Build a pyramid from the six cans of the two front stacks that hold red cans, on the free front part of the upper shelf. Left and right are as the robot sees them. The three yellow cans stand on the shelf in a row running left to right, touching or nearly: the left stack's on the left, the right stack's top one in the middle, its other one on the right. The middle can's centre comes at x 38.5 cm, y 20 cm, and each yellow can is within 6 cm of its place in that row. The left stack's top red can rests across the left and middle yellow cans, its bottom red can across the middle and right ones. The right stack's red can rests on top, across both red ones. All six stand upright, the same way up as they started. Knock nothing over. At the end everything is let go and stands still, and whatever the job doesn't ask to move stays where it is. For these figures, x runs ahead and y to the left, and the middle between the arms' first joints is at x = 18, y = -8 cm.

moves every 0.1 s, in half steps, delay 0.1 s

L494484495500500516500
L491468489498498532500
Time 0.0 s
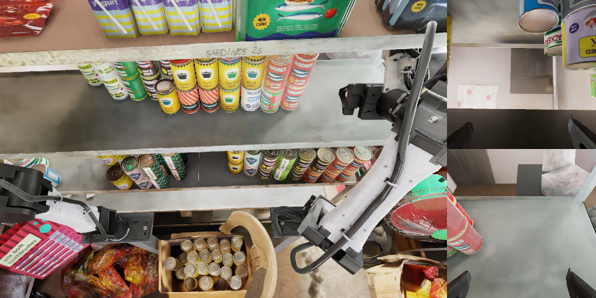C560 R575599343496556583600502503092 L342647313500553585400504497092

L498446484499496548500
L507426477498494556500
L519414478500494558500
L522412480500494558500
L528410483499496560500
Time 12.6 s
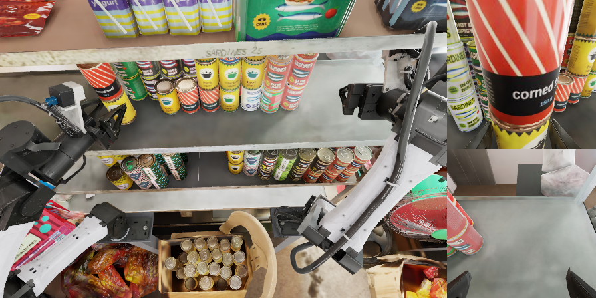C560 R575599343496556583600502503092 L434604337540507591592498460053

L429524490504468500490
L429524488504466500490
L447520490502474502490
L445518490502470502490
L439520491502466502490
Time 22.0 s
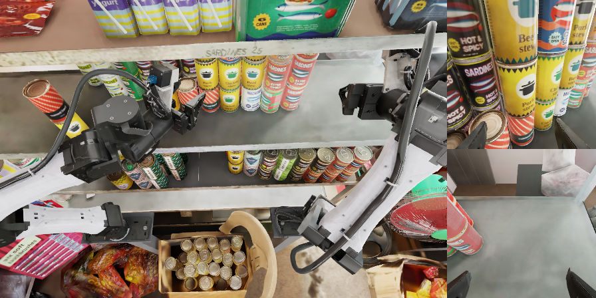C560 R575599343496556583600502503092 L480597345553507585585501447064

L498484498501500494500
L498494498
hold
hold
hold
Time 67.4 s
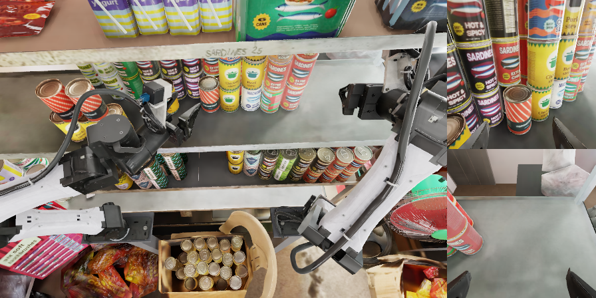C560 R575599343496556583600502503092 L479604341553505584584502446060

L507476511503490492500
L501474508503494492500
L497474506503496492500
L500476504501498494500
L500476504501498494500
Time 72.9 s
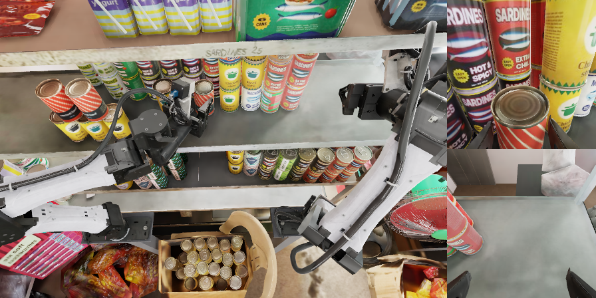C560 R575599343496556583600502503092 L483615350548509587588504452051

L451408416508536483490
L445414417508536483490
L462432440507526487490
L464442442507526489490
L456450439505526490490
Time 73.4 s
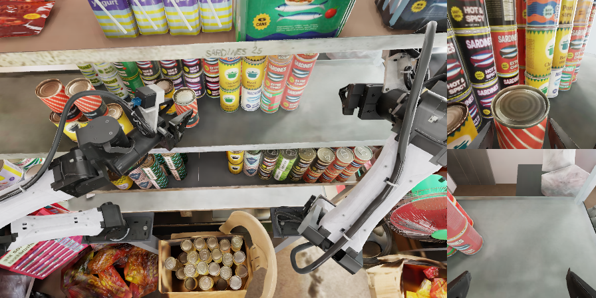C560 R575599343496556583600502503092 L473608337564508576576501435051

L441440429507530491490
L452434446510522485490
L451428450510518485490
L441426447509516487490
L428422442507516489490
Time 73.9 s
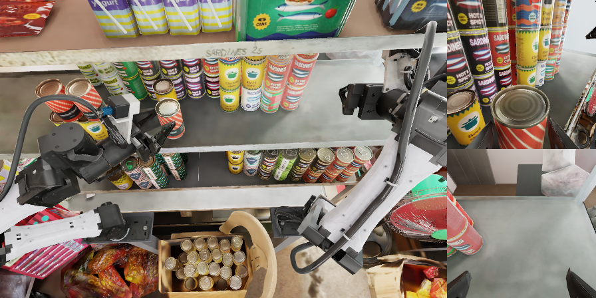C560 R575599343496556583600502503092 L465606329572510569569500428051

L445420454510514485490
L440406457514508481490
L432410458512502485490
L420416457509498489490
L419378471513488487490
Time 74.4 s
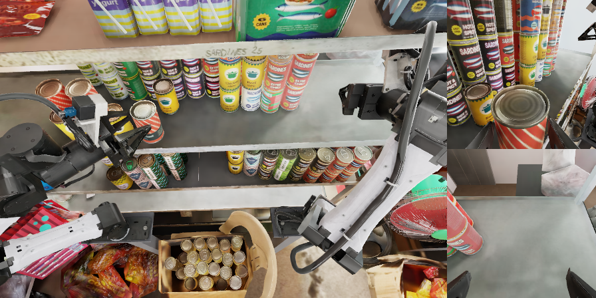C560 R575599343496556583600502503092 L452599324571510569570498428051

L428350480515484488490
L447344492515484490490
L461362504511482493490
L478400500508490497490
L485422492510496497490
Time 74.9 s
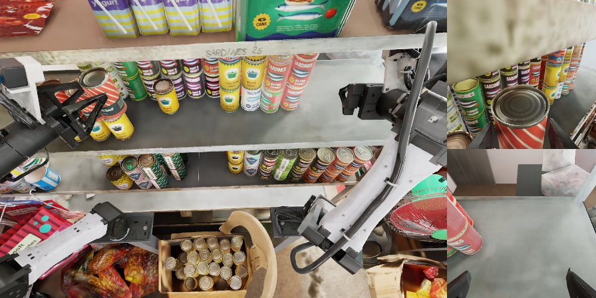C560 R575599343496556583600502503092 L441576327559506580580497441051

L485446486510498497490
L490456479513502495490
L495466475512504497490
L495470475510504497490
L492470477510502497490
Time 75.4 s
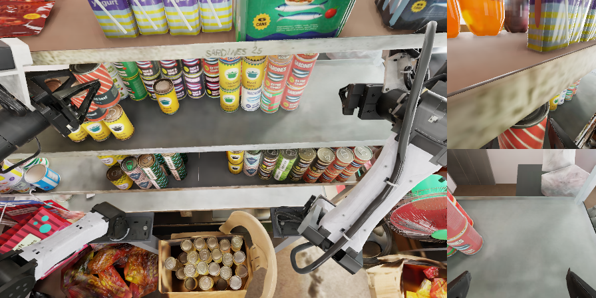C560 R575599343496556583600502503092 L439573328558506582582497443051

L492470479510502497490
L494474481510502497490
L498484486506502499490
L497490490
L495492493
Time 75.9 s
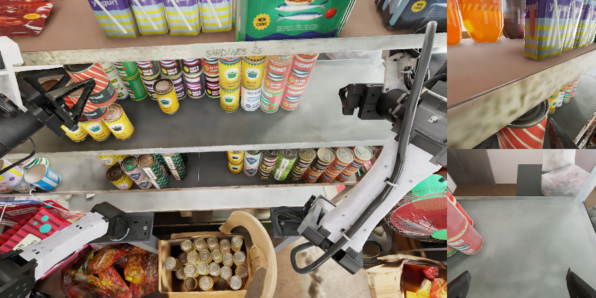C560 R575599343496556583600502503092 L439569325559502580580497441051

L494496497
L494498501
L496500502
hold
hold
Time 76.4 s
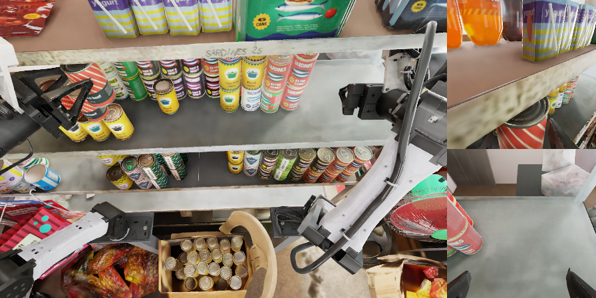C560 R575599343496556583600502503092 L439569325559501581581498441051

hold
hold
hold
hold
hold
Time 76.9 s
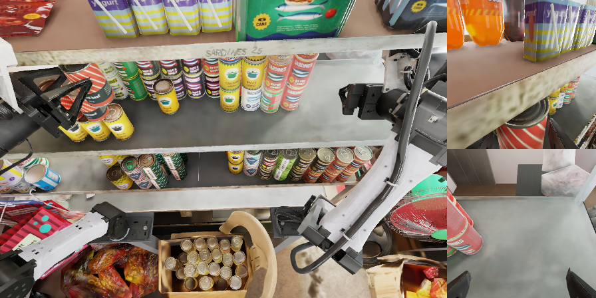C560 R575599343496556583600502503092 L438569325558501581581498442051

L492500503500496500490
L481500508500488500490
L464500514500476500490
L452500519500470500490
L439502523500460500490
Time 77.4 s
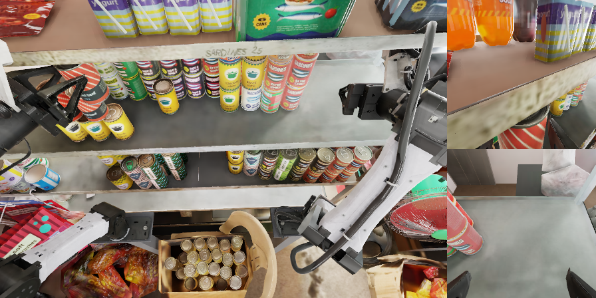C560 R575599343496556583600502503092 L434569327549501587587498451051

L435502525498458500490
L439504522498460500490
L441504522498462500490
L452504519498468500490
L458506518498472500490
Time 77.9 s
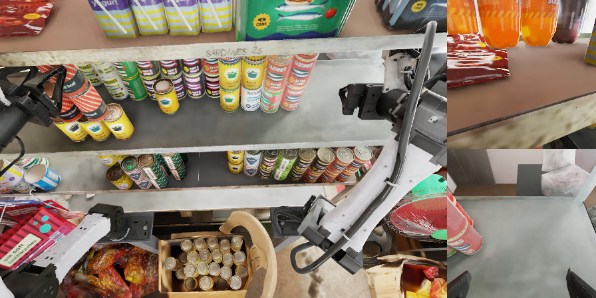C560 R575599343496556583600502503092 L423569331525500597597498475051

L464508516498476500490
L466510516498478500490
L468512517498480500490
L474516517496484500490
L484524516494490499490
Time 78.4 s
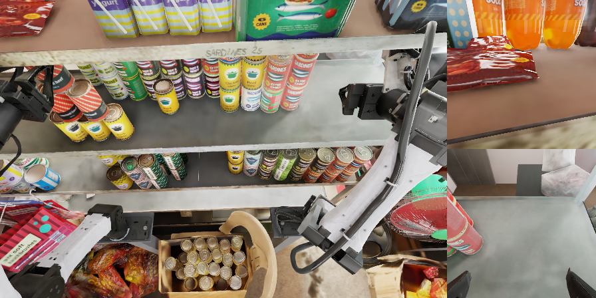C560 R575599343496556583600502503092 L416568332511499599599498489051

L494530513494496499490
L501532512
L501526510
L499522512
L496518514
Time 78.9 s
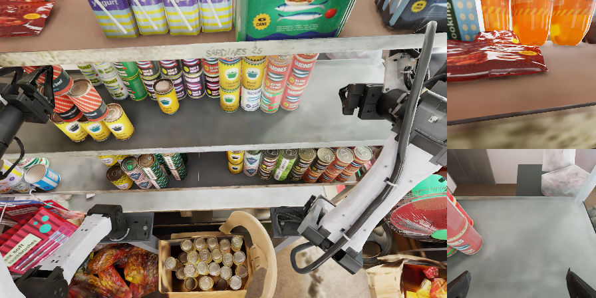C560 R575599343496556583600502503092 L417570332511499599599498489051

L496518514
L499518512
L499518512
L499514510
L499506506
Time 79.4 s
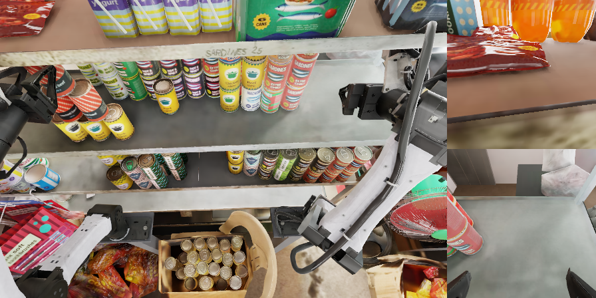C560 R575599343496556583600502503092 L417572333511501599599498489051

L498502504
L498502504
hold
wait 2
L502504502
L502506502
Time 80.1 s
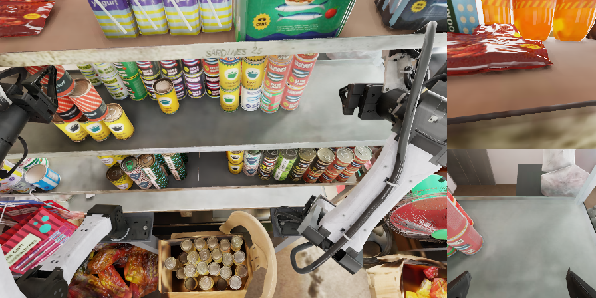C560 R575599343496556583600502503092 L416572334510501600599498490051

L500506502
L498506500
L498506498498500500516
L498504498498500500516
L502504498498502500511
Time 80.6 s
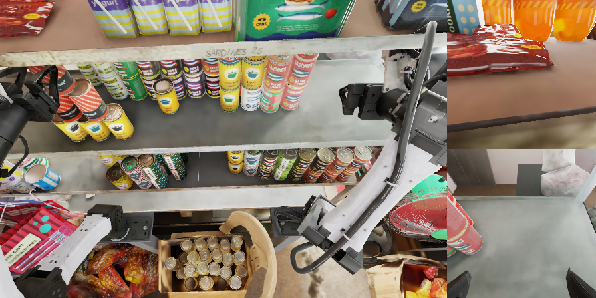C560 R575599343496556583600502503092 L416572334509500600600498491065

L504504496
L502502482
L501502470
L501496454
L500488448
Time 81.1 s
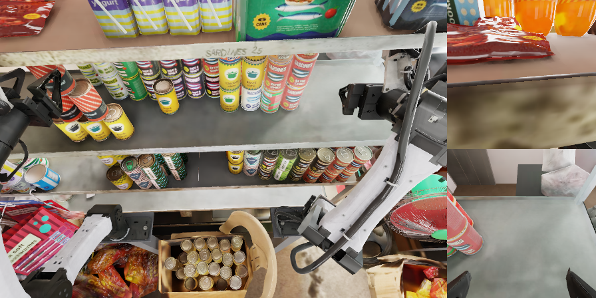C560 R575599343496556583600502503092 L416575331510504599599498490065

L496480447506498501500
L487480454508494501500
L490482463506496501500
L493486473
L492486477504496500500
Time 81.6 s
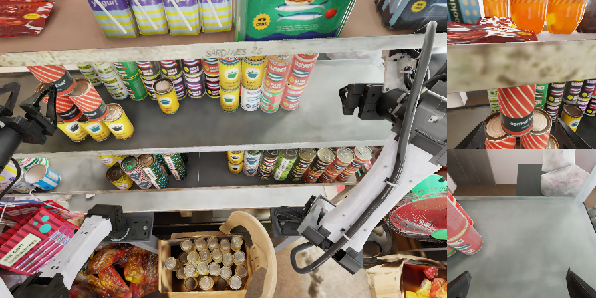C560 R575599343496556583600502503092 L416574324512503599599498488065

L492488477
L493486473
L493484469506496501500
L493484471506496501500
L496486477
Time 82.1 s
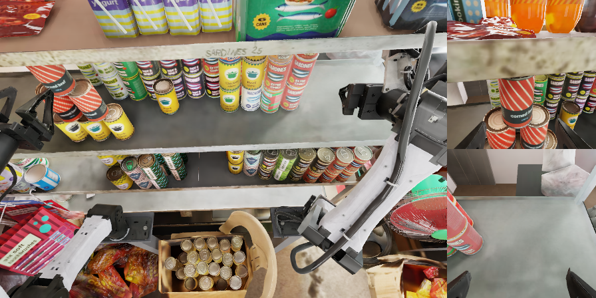C560 R575599343496556583600502503092 L416574320511503599599498489065

L496486485
L495488487
L495488489
L497488490
L497490492
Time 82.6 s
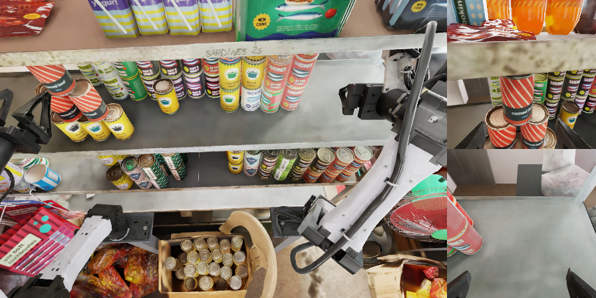C560 R575599343496556583600502503092 L416573319511501599599498489065

L498494496
hold
hold
hold
hold
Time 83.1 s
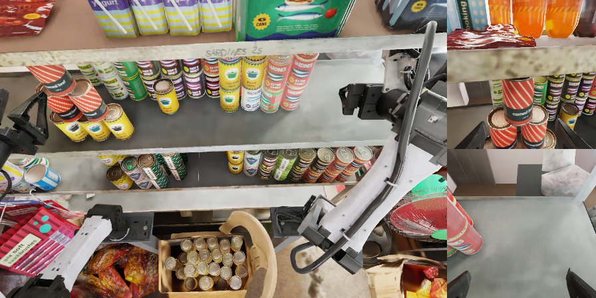C560 R575599343496556583600502503092 L415572318510501599599498490065

hold
hold
hold
hold
hold
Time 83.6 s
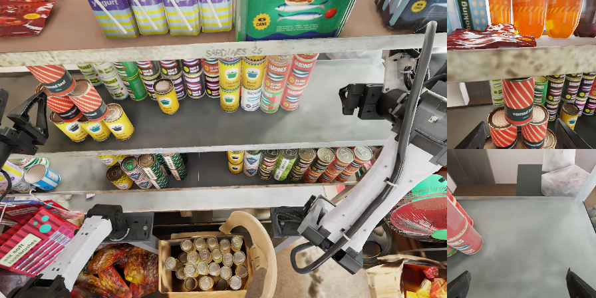C560 R575599343496556583600502503092 L415572318510501599599498490065

hold
hold
hold
hold
hold
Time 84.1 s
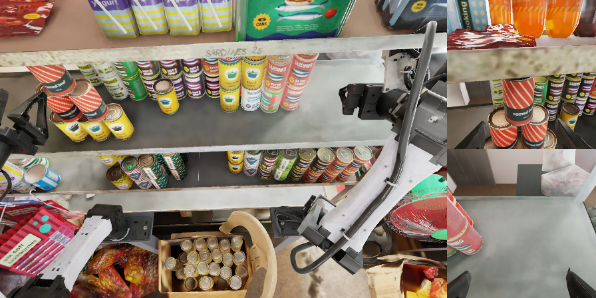C560 R575599343496556583600502503092 L415572318510501599599498490065

done
